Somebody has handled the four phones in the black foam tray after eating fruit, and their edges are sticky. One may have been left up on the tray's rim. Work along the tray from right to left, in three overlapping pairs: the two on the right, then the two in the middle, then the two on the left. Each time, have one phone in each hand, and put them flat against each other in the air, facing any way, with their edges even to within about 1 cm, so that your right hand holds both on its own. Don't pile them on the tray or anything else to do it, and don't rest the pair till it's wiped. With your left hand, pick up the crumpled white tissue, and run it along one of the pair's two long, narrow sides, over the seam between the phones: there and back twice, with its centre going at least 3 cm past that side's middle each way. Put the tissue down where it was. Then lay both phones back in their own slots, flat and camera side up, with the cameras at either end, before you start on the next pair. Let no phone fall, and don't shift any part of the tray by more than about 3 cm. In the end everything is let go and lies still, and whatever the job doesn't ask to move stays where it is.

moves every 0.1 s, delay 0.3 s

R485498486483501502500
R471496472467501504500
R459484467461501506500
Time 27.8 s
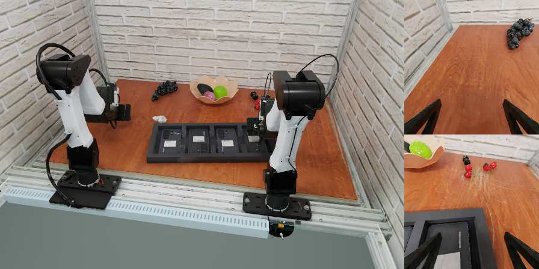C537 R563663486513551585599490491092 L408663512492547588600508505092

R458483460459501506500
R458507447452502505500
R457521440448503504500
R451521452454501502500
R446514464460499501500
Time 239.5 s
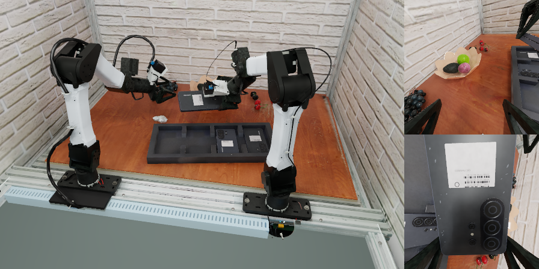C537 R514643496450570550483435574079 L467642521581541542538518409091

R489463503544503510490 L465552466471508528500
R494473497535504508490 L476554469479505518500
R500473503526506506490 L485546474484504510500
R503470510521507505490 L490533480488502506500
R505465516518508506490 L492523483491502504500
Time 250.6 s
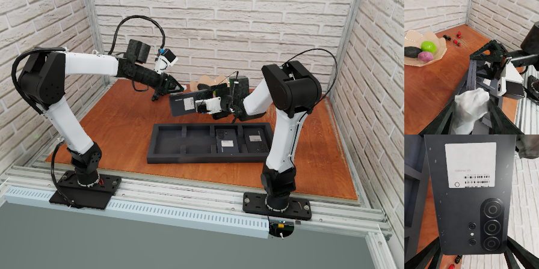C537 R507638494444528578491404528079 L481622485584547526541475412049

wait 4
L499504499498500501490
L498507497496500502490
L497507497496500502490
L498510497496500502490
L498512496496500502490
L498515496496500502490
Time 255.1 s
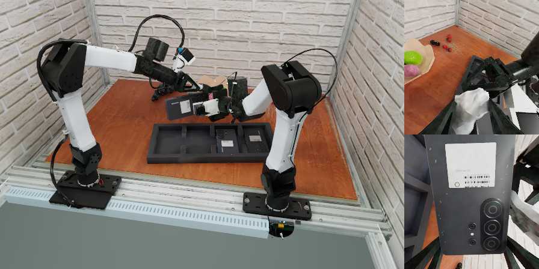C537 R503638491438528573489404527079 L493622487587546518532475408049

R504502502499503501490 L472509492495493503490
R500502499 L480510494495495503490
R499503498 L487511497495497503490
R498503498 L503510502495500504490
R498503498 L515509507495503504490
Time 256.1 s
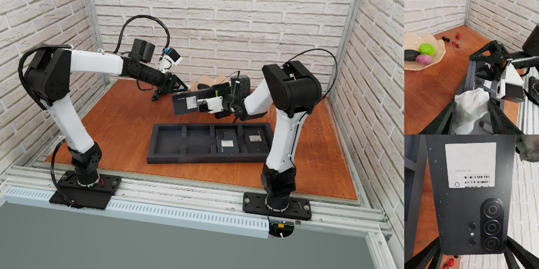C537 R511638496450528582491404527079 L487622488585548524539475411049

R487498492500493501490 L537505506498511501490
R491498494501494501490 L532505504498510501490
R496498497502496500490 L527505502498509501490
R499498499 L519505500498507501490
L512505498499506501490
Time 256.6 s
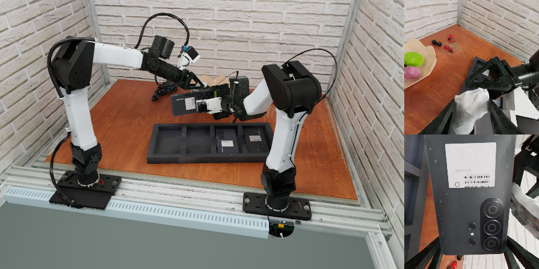C537 R507639494445529578492405530079 L501623493586548515531474409049

R501499501502500498490 L497507492499502501490
R501498501502500498490 L486507488499500501490
R501499501502500498490 L472507483499497501490
R503499502502502498490 L462506481498494501490
R510499507502506499490 L462506484497494502490
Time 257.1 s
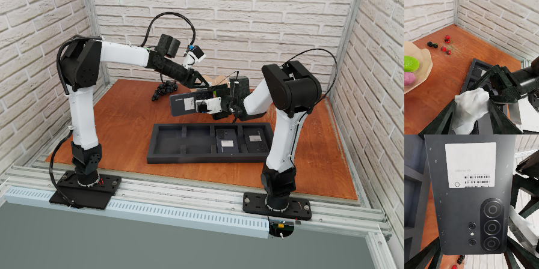C537 R506639493442529576492405530079 L504623493587548513529474408049

R516499511501509499490 L460507486496492502490
R517500511500510499490 L458508488496491503490
R515501509500508500490 L462510489496492503490
R511501506499507500490 L467509490495493503490
R505501503499504501490 L472509492495493503490
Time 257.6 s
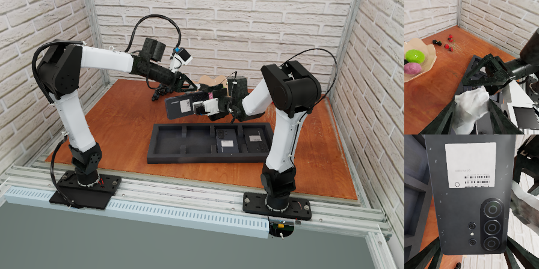C537 R503638492439528574489404527079 L490622486587546520534476409049

L480510494495495503490
R498502498 L487510496495497503490
R497502497 L484504497495496503490
R497502497 L476497496495495503490
R497502497 L467488495495495503490
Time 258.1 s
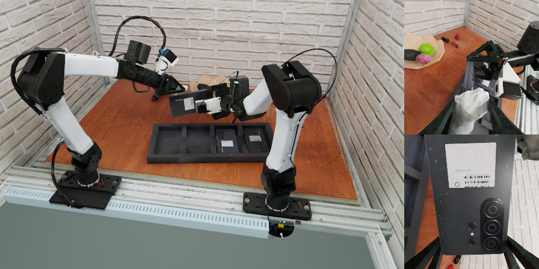C537 R507638494444527578490404527079 L482622483585546526540476412049

R497502497 L464481494496497503490
R496506495498497498490 L476483496
R497508495497497497490 L490483497
R498508495497497497490 L499485497502503499490
R498508495497497497490 L501486499503503498490
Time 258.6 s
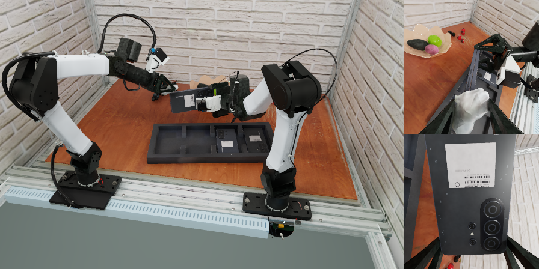C537 R507636495446525580494404526079 L471620483581551529548472417049

R498507496498497497490 L501484501504502497490
R498505497499498498490 L501483502505502497490
R499503498 L501484502505502497490
L500488502504501498490
L500493501
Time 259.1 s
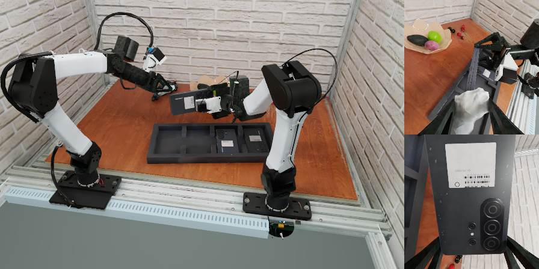C537 R507638494444527578492404528079 L471620481581552527546471416049

L500498501
hold
hold
hold
hold
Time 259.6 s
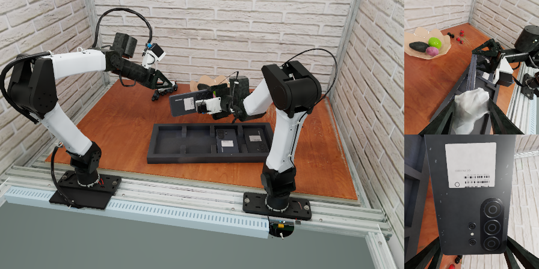C537 R507638494444528578491404528079 L471616482583549527545473415049

L478498492500503502490
L455497483500506504490
L453505504504505509490
L467517523507505513490
L488542540505508518490
L498563547501510521490
R501508498491505504490 L499573549501510523490
R502517496482510507490 L497574549502510523490
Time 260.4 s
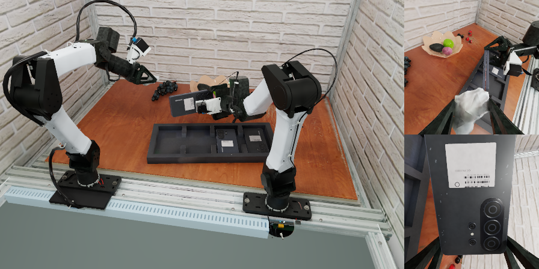C537 R507638494444528578491404528079 L457616489578554531545484412049

R499525491473517511490 L495575544504511523490
R498529487468521513490 L495576542504512523490
R498527484466526514490 L495577535503512520490
R500523483467529514490 L496577530502511518490
R504518481469533512490 L497566518501507513490
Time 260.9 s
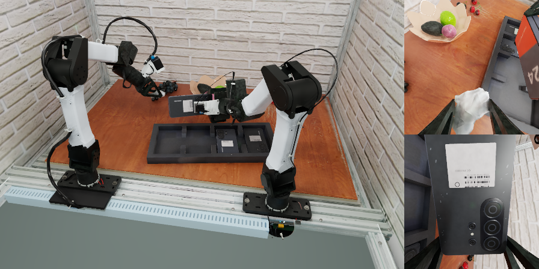C537 R505645490449540576501412547079 L457644509565573520536494407049

R507513480472536511490 L498555510500504509490
R513510475475540509490 L498541502499502506490
R517508472477542507490 L498536496497501504490
R525504468482545504490 L497534491495501504490
R530499466486547502490 L497534487494500504490
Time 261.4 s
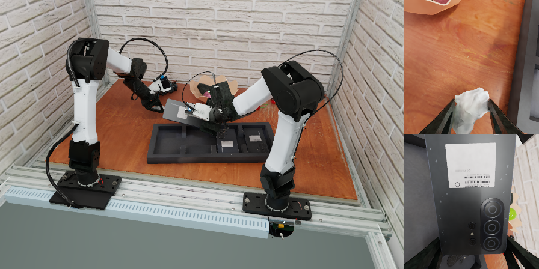C537 R502655479466563570531437572079 L456665519557580518528501404049

R523494466486545503490 L496532485493500504490
R513490467486542505490 L496529484493500504490
R493488476483539508490 L496525485493500504490
R478491482479536509490 L497524485493500504490
R471498486475535508490 L497524484493500504490
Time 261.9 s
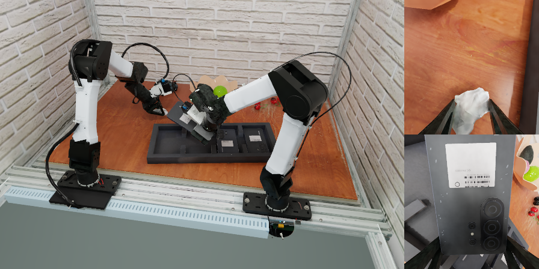C537 R503655464489577562566459563079 L457669520557580519527503404049

R470504483472534506490 L496524484492500504490
R474507477471534503490 L496524484492500504490
R477508472470535500490 L497521486493500504490
R482509467471535496490 L498513489495500503490
R487509464471536492490 L500505493497500502490
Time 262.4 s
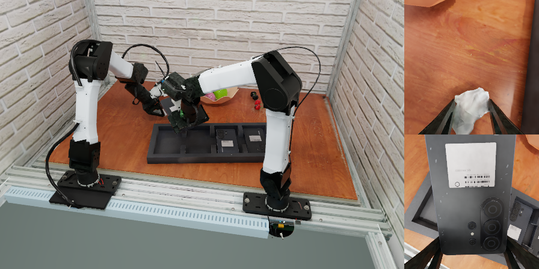C537 R483650461490590543592492538079 L456672519556581518527502404049

R491512471477528491490 L501501496
R493515479483520490490 L500500498
R505522486489511489490
R511526491493506488490
R521530492495502486490
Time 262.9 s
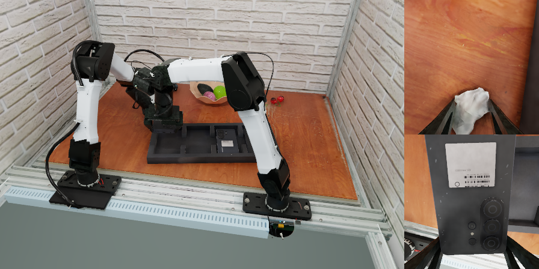C537 R465650454489598519599510502079 L456675516554583514527499404049

R524534493496500485490
R526531492497498484490
R526525493497498484490
R524518495498498485490
R523515495498497486490
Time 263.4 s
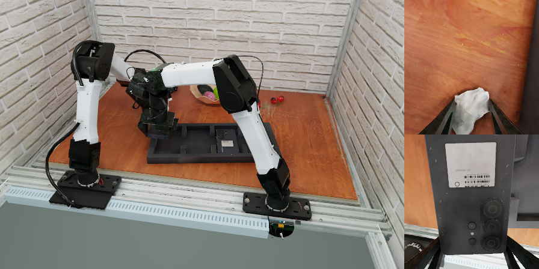C537 R463656452490598514599511495079 L456675516554583514527498404049

R524515495498497485490
R525515494498497485490
R525514494498497485490
R523510494498498487490
R520505495499498489490
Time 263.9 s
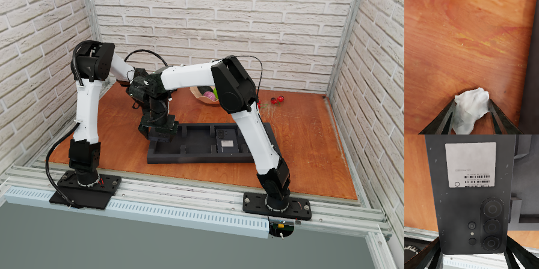C537 R463658452491599514599510494079 L456675516554583514527498404049

R515502496499499492490
R511501497499499495490
R507500498499500497490
R503500499
hold
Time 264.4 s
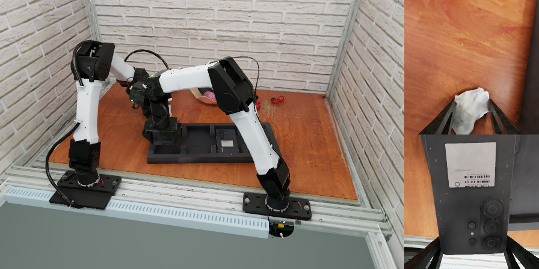C537 R468660451501599513600500497079 L456675516554583514527498404049

hold
hold
hold
R497507501 L501499500500500499528
R495514502501500502490 L501499500500500499529
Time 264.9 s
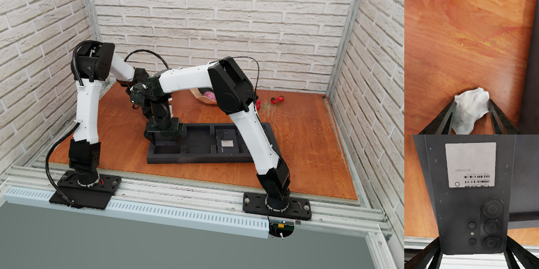C537 R469660451503599512600498497079 L456675516554583514527498404049

R496519501 L501498500500500499525
R497523499 L501497499
R497518500 L500491497498500500500
R496512502501500501490 L499484495
R495507506 L497472498499497500500
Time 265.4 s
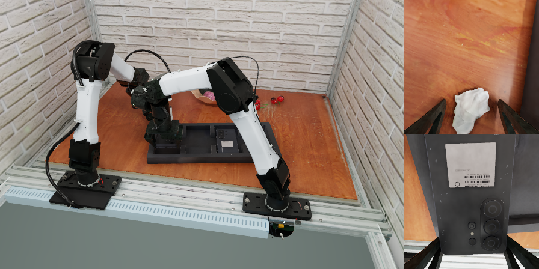C537 R469665450503599512600497497079 L456675516554583514527498404077

R495504508 L494461503500493499500
R496502509 L479449510504480499500
R496499511 L464443514506468499500
R495497510502500503490 L445444508506458498500
R495497509501500503490 L435451502506453497500
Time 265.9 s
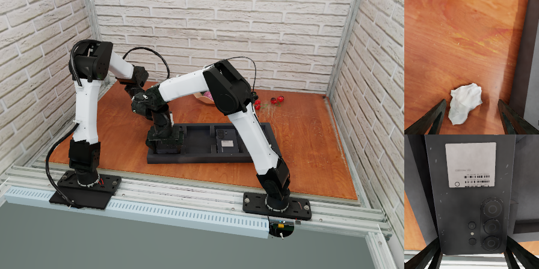C537 R470669450504599511600496498079 L455669514553584513531496405077

R494497509501500503490 L434459496507451495500
R495497508501500503490 L436462493508450493500
R494497507501500503490 L439465489510454493500
R494497507501500503490 L441467486512458493500
R494497507501500503490 L460476494510471495500
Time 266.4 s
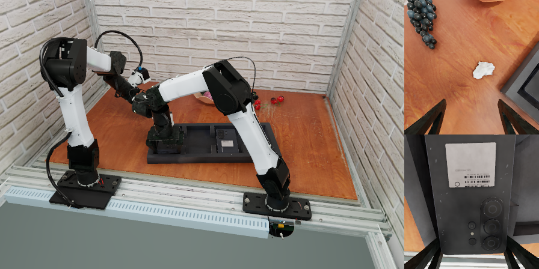C537 R470669451504599512600496498079 L432651510540580545576499435077

R495497504 L477485503508482497500
R497498501 L490491511505491499500
R498499499 L494496510504494500500
R499499499 L495496508504496501500
R499499499 L496496508504497501500
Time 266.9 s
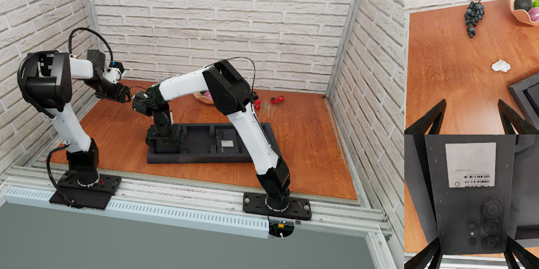C537 R469669453502599513600498498079 L418644505526574562593497463077

R499499499 L496497507503498501500
R499499499 L498498505
L499499503
hold
hold
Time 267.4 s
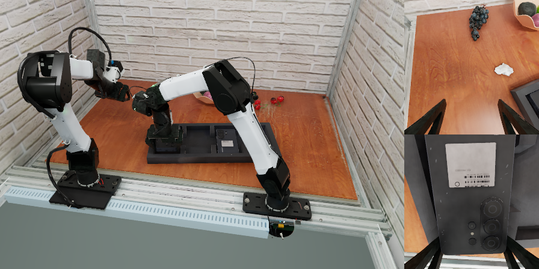C537 R468669453502599513600498498079 L417643507524572565594499466077

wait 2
R500502501
R500504503501500500490
R500507503504500500490
R501510503506501500490
R504512501506501499490
R507512500506501498490
